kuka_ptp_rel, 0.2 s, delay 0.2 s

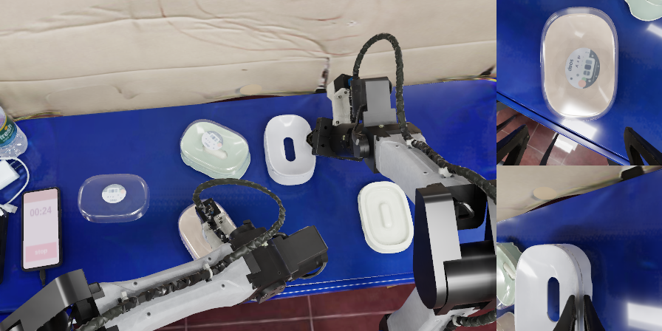R joints 1 100 55 -15 -24 16, 394 -174 58, 45 41 -79, -2 -88 -47, 10. L joints -68 100 68 -61 -24 -95, 173 3 81, 35 20 -91, 45 -89 -2, 92. Camera -27 -8 932, 40 -4 -92, -10 -100 0

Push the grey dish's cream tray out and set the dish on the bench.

R: PTP_REL {A1 -0.09, A2 0.08, A3 0.11, A4 -0.04, A5 -0.03, A6 -0.14}
R: GRIP(1.9)
L: GRIP(92.8)
